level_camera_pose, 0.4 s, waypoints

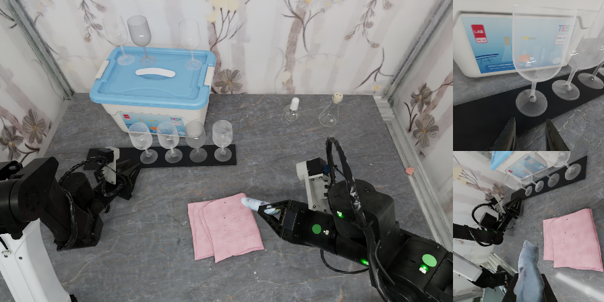R 75 494 211, -70 51 50, 65 75 15, 21. L -273 671 429, 41 22 88, 91 -6 -41, 33. Camera 712, -1 81 58, 100 1 0
R519623303430551550565575515021 L432668357541522588591494459033

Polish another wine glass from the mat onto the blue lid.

R519623303430551550565575515000 L439668371547515587588498453033
